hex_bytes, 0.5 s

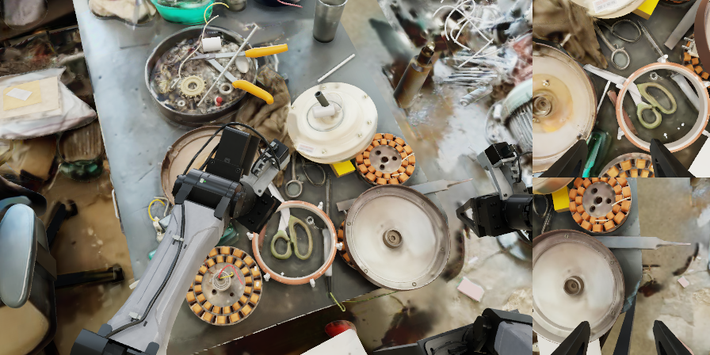R 382 774 265, -26 90 35, 95 17 27, 60. L -16 778 282, 30 91 28, 76 -5 -64, 59. Camera 924, 0 92 39, 100 0 0

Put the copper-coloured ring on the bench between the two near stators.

8008008008008008005998058017FE80080080058C
